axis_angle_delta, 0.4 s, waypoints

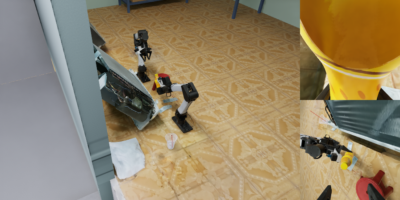R 59 -143 372, 17 70 -70, 34 -71 -62, 58. L 13 41 132, 1 -76 -65, -100 -3 2, 56. Camera 871 1538 1460, -34 -69 -64, -89 45 0

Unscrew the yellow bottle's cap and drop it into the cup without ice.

right position: -5.8 5.9 -5.4; rotation: -0.81 0.58 -0.11 24.1; gripper: 5.8
left position: -1.4 -3.6 0.6; rotation: -0.92 -0.20 -0.35 5.3; gripper: 1.5
